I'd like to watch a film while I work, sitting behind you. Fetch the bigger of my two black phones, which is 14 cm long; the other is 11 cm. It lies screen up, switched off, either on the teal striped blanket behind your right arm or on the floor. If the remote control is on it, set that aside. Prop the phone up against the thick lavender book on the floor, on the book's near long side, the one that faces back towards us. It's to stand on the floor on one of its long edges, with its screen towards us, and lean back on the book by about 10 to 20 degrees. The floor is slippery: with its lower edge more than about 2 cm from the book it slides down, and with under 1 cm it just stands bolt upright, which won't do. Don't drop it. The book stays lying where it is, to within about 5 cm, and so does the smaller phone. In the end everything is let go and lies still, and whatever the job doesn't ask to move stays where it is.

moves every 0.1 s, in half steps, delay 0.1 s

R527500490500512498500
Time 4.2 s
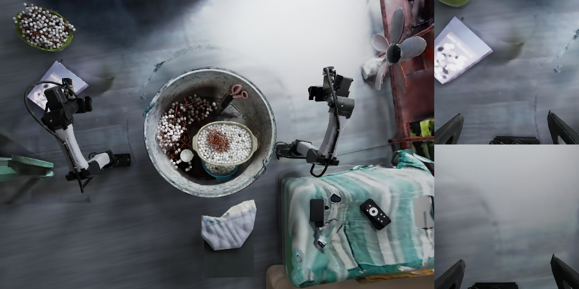C587 R627832323499589545600497507092 L357835308498590544600499506092

R555498480500524496500
R574498471500532496493
R579494461502534494493
R577490455503536492493
R575490451503536492500
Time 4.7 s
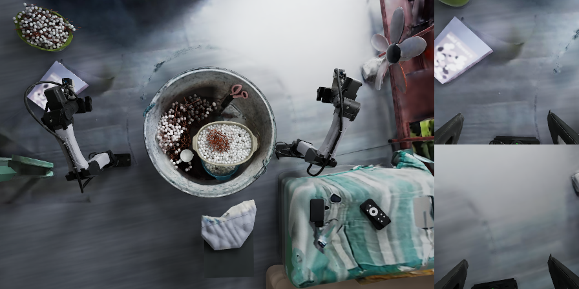C587 R640833319510589544599496487084 L357835308498590544600499506092

R574490447503536492495
R572492442501536492500
R566492440501536492494
R564492438501536490500
R560492434501538490495
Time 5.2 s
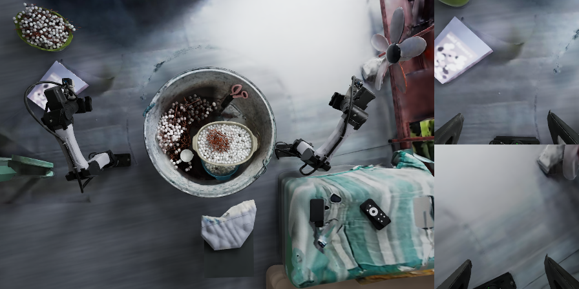C587 R655832308524589539592492461075 L357835308498590544600499506092

R558490432499538492500
R557488429499538492495
R555488427499540492500
R549486425501540490494
R545486421501540490500
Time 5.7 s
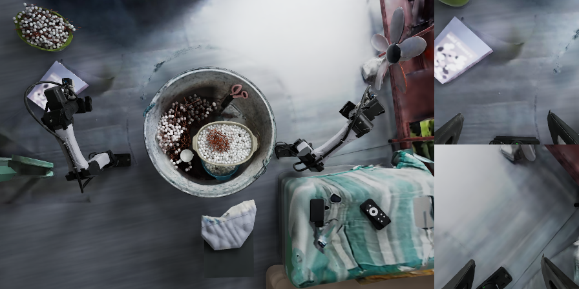C587 R668831295537588530578489438068 L357835308498590544600499506092

R541486418501540492500
R539486420499540492500
R533486420499540492500
R529482418499540492500
R526480413499542490500
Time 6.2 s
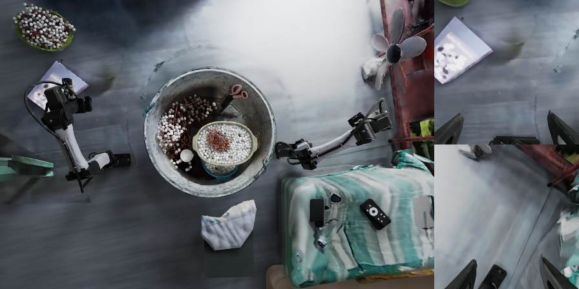C587 R676830279546587517557486419066 L357835308498590544600499506092

R524478413499542490500
R520474413499542490500
R518470413501542490500
R516464413501542488500
R513460415501542486500
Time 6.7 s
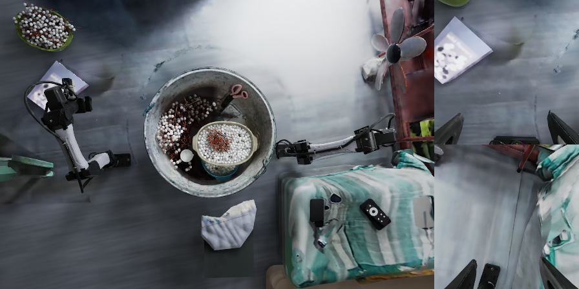C587 R680829263550587503534484407066 L357835308498590544600499506092

R511460417499542488500
R511460417499542488500
R511460415499542488500
R509458414501542488500
R507456414501540486500
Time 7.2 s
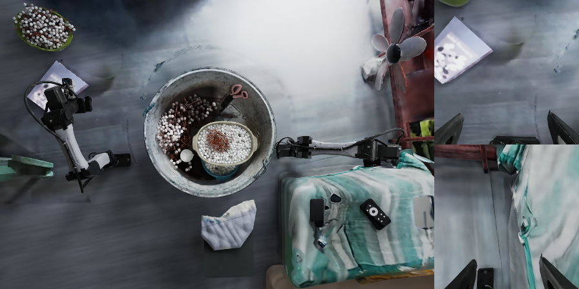C587 R683825245553584488505483402066 L357835308498590544600499506092

R507454416501540486500
R509454420501536486500
R511452423503534486500
R511452423503534486500
R511452425503532484500
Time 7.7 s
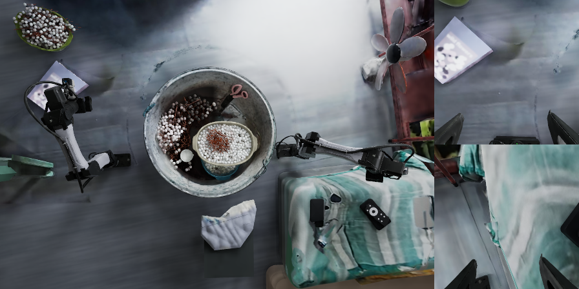C587 R685819227551582474478483404066 L357835308498590544600499506092

R509456424503530484500
R507458424503530484500
R503460424503528484500
R501462424503528484500
R495464424503526484500
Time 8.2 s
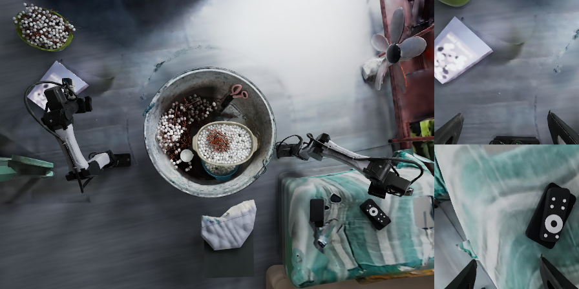C587 R686814210549579464457486411066 L357835308498590544600499506092

R493468425503526484500
R495474452503516486500
R495476458501514488500
R495476460501514488500
R493476455501516488500
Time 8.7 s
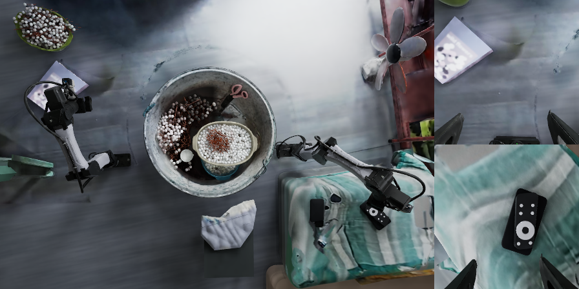C587 R684812195546578457443489419066 L357835308498590544600499506092

R496480468501512490500
R498486474501508490500
R497488478501506490500
R497490478501508492500
R501492480501506492500
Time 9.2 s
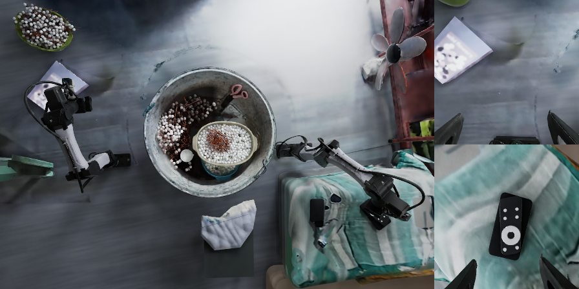C587 R682812189544578455437491423066 L357835308498590544600499506092

R503494480500506494500
R501492478501506492500
R501494478501506492500
R501490480501506492500
R503490488500504494500
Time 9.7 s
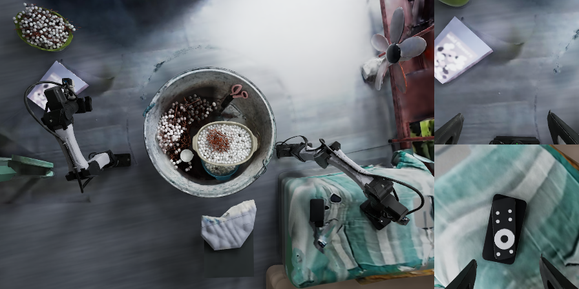C587 R682813186543578455435492424066 L357835308498590544600499506092

R505490492500502494500
R502484496499502492500
R502480498497502492500
R500480498497502492500
R500482498497502492500
R500482498497502492500
R500482498499502492500
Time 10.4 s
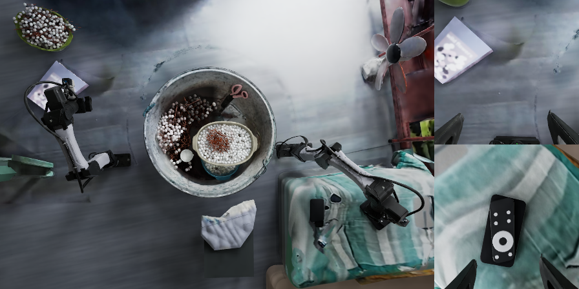C587 R683814185543578455435493425066 L357835308498590544600499506092

R500482500498502494500
R500482500498502494500
R500482500498502494500
R500482498499502492500
R500482498498502494500
R500484498498502494500
R513504489504502494500
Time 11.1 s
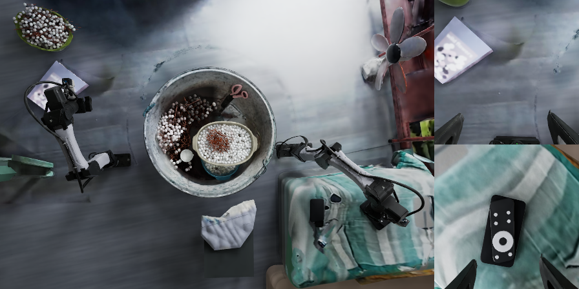C587 R682814185543578455434493425066 L357835308498590544600499506092

R525524480512502497500
R534544474518502499500
R534550474518502501500
R523530483512502497500
R517522487508502497500
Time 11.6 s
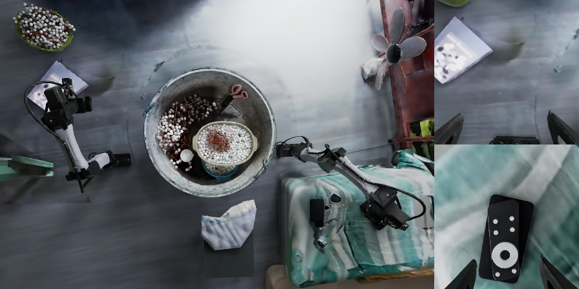C587 R687822182540584462434497424066 L357835308498590544600499506092

R515524489508502497500
R515528489508502499500
R513526489508502499500
R513520491506502498500
R510518493
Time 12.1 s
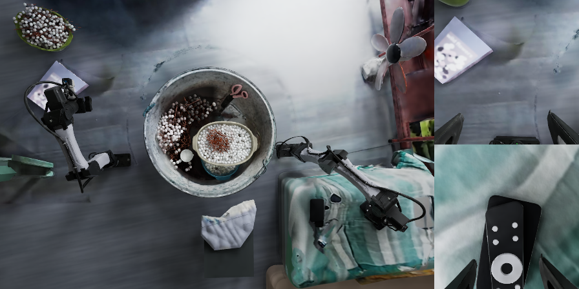C587 R689827181539585465434499424066 L357835308498590544600499506092

R510518493
R508518495
R508512497502500496500
R506504500
R504496500
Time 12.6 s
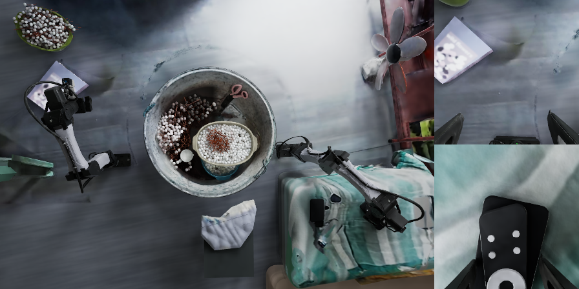C587 R690831179538586467434500425066 L357835308498590544600499506092

R502496502
R502494502
R502494502
R502494502
R502494502
R502494502
R502494502
R502494502
R502494502
R502494502
R502496502
R502496502
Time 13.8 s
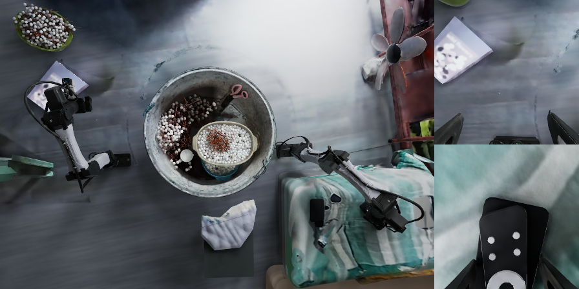C587 R690831179539586466434500425066 L357835308498590544600499506092

R500492502506498494500
R500488502513498489500
R502488502511498491460
R506490498504498494460
R506492498502498496460
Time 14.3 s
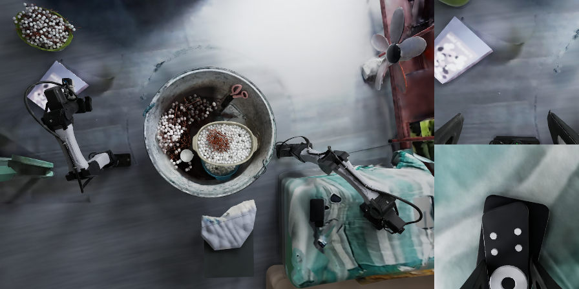C587 R690831180542586471435506425044 L357835308498590544600499506092

R504492496500500498460
R504492494500500498460
R504492494500500498460
R502492494
R502492494
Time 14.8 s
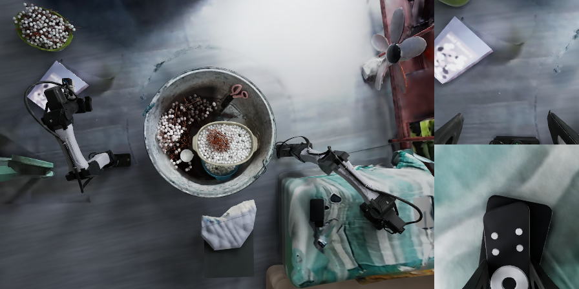C587 R690831180543586472435507424042 L357835308498590544600499506092

R502492494
R502492494
R502492494
R502492494
R502492494
R502492494
R502492494
R500494496
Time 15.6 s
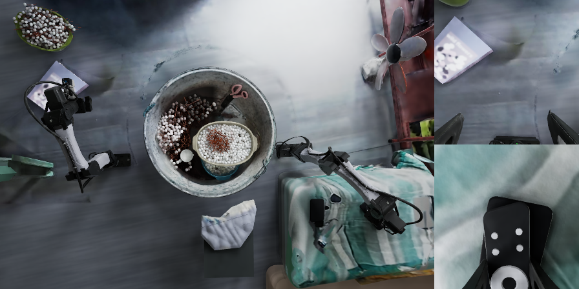C587 R691830180543586472435508424042 L357835308498590544600499506092

R498494496
R498496498
R500496498
R500496498
R500496498
R500496498
R500496498
R500496498
R500496498
R500496498
R508470503494498498490
R516446507488496493490
R535440516484490493490
R550448529484486495490
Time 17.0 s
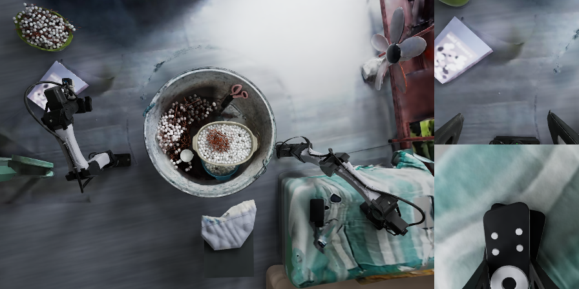C587 R692823179546583469436507424042 L357835308498590544600499506092

R566470540486482499490
R570486541488480501490
R568498538488482503490
R568504538488482505490
R566514536488482505490
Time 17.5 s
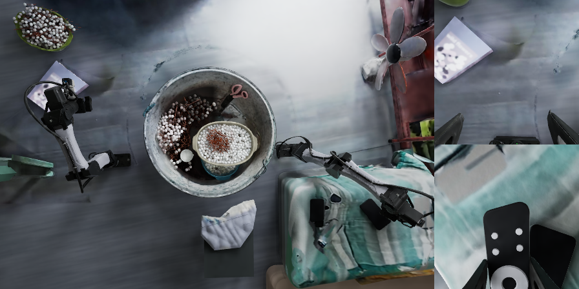C587 R706820188552580472448504415042 L357835308498590544600499506092

R564522532488482507490
R543520521492488507490
R531538516495490512490
R525540510495492510490
R523540514493492510490
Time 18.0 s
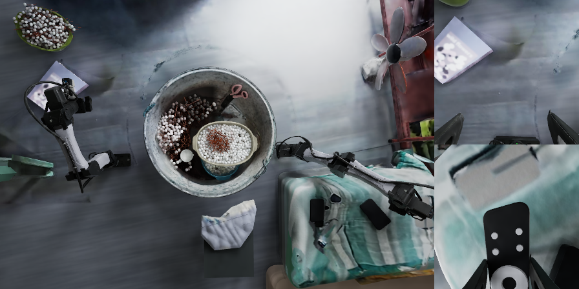C587 R716824192553580474455501411042 L357835308498590544600499506092

R511530517495494510490
R503520516494494508490
R501514512494496506490
R499514512494496506490
R497504512494496504490
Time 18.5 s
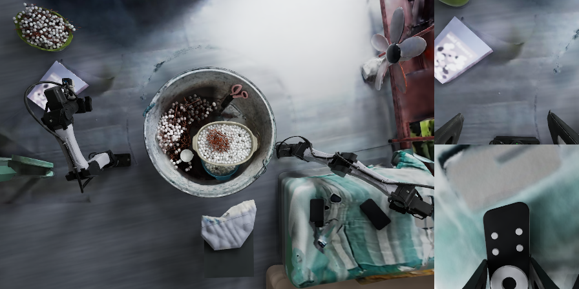C587 R718831193550583476457501410042 L357835308498590544600499506092

R495502512494496504490
R495504512494496504490
R495508512494496504490
R495506514494496504490
R493504514494496504490
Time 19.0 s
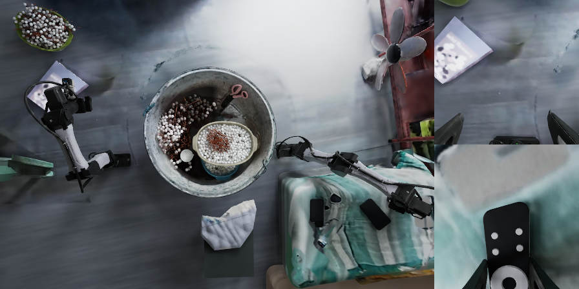C587 R719833193549584477457501410042 L357835308498590544600499506092

R493504514494496504490
R493504514494496504490
R495502514494496506490
R495504514496496506490
R495502512496496506490
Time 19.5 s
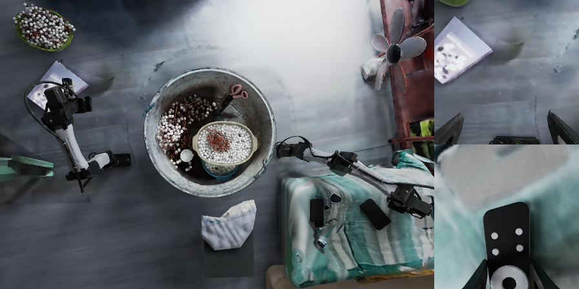C587 R719833193550583476457500410042 L357835308498590544600499506092

R495502512496496506490
R495502512496496504490
R495502512496496504490
R495502512496496504490
R495502512496496504490
R495502512496496504490
R495502512496496504490
R495502512496496504520
R495502512496496504520
R497502508496498504517
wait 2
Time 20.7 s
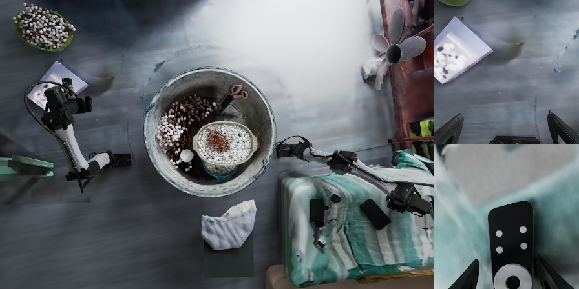C587 R718833195549584476458498409061 L357835308498590544600499506092

hold
R496474500
R498448500498500498500
R491436491495506488500
R483450483493512484500
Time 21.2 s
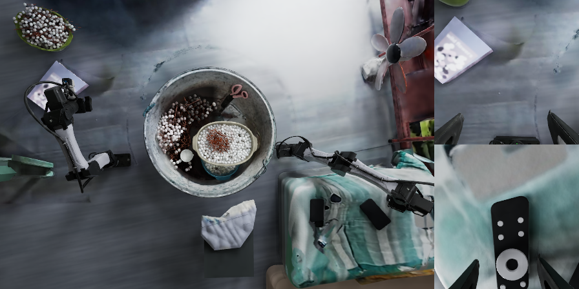C587 R716828196548584475458498409061 L357835308498590544600499506092

R455472479497522486511
R431474480499530484511
R416476473499536482515
R416480473501538482510
R418488473503538484515
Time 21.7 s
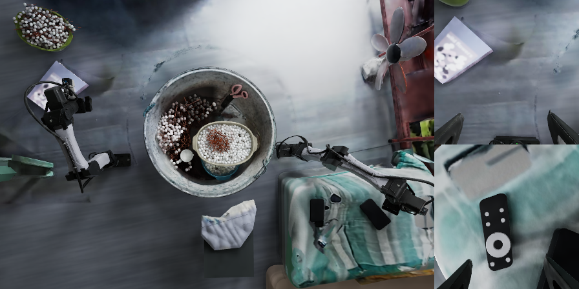C587 R707822194554577466448499415078 L357835308498590544600499506092

R422494471505538484511
R426498471505536486506
R435496476505532486500
R447496479505526488500
R465498482505520492500
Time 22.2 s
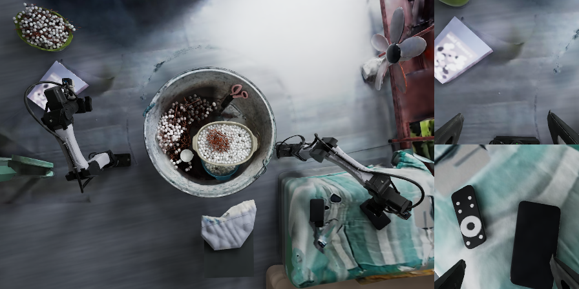C587 R693820191553572456433504426090 L357835308498590544600499506092

R471500482505518492500
R475502482503516492500
R471500482503516492500
R473496486502514494500
R475496484502514494500
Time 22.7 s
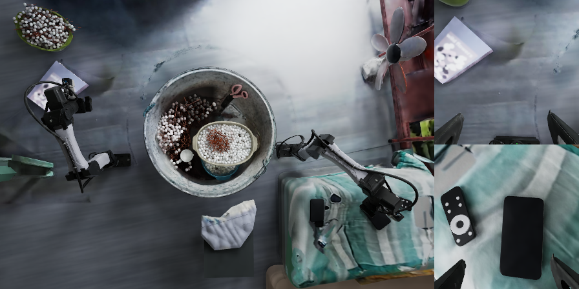C587 R687820190552571452427507432090 L357835308498590544600499506092

R477498484502514494500
R477500484502514494500
R481500487502512494500
R487498487502510496500
R491500487502508496500
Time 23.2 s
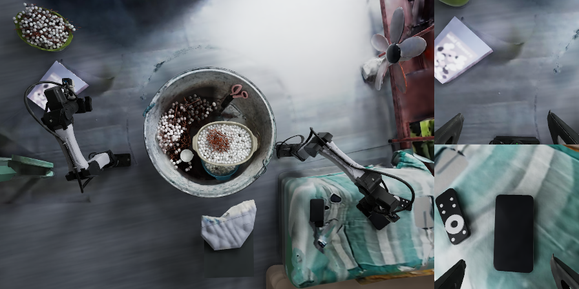C587 R684820189551570450424509435090 L357835308498590544600499506092

R493500488502508496500
R493500488502506496500
R495500490502506496500
R495500490502506496500
R495500490502506498500
R495498490502506498500
R495498490502506496500
R495498490502506496500
R495498490502506498500
R495498490502506498500
R495498490502506496500
R497498490502506496500
R503522478500506498500
R508542468500508498500
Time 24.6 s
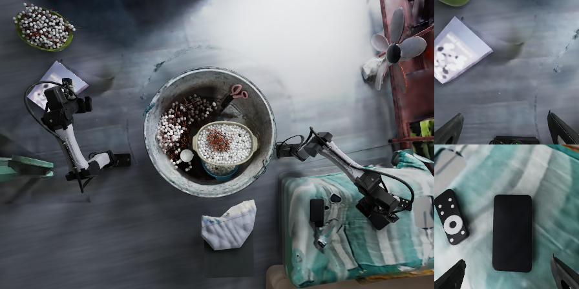C587 R684820188552569449424509436090 L357835308498590544600499506092

R506546470502508502500
R502544474504508502500
R504536474502508500500
R504540476502508502500
R499528480502508502500
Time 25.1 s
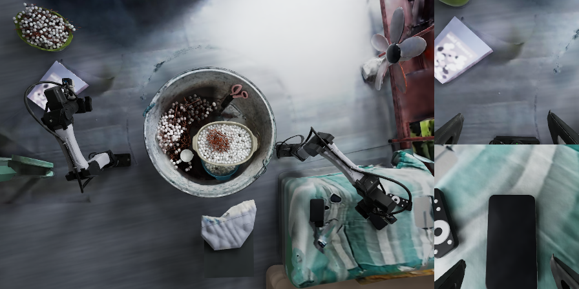C587 R687829185551569448423508436090 L357835308498590544600499506092

R499522482502506500500
R501520482
R503524484
R501518486
R501518486
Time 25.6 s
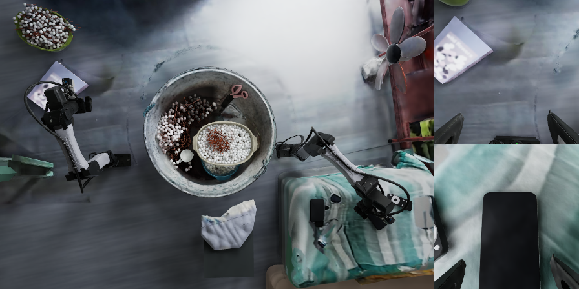C587 R687832184550569448423508437090 L357835308498590544600499506092

R501520486
R503524486
R501520488
R501514488
R499510490
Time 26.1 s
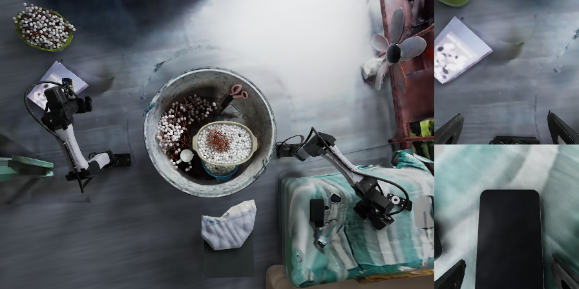C587 R688834183550569448423508437090 L357835308498590544600499506092

R499508490
R499508490
R499506490
R499506490
R499506490
R499506490
R499506490
R499506490
R499506490
R499506490
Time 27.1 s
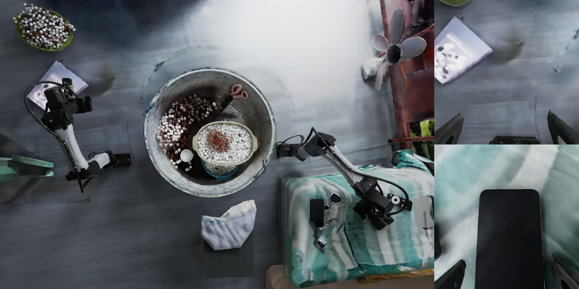C587 R688834183550569448423509437090 L357835308498590544600499506092

R499508492
R500504494
R500504496
R500504496
R500504496
R500504496
R500504496
R500504496
R498504496
R500504498
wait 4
R498502498500500502460
R498502498500500502460
